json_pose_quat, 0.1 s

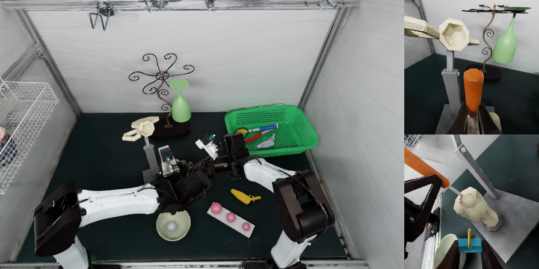R 311 -35 156, 5 93 -36, 74 -28 -61, 27. L 314 54 212, 93 34 -17, 35 -94 4, 15. Camera -140 -65 878, 65 0 -76, -1 -100 0
{"right": {"position": [0.311, -0.035, 0.156], "rotation": [0.508, -0.759, -0.323, -0.250], "gripper": 0.027}, "left": {"position": [0.314, 0.054, 0.212], "rotation": [0.101, -0.749, -0.148, -0.638], "gripper": 0.015}}

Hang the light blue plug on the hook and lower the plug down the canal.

{"right": {"gripper": 0.000}, "left": {"position": [0.310, 0.057, 0.196], "rotation": [0.082, -0.770, -0.136, -0.618], "gripper": 0.000}}
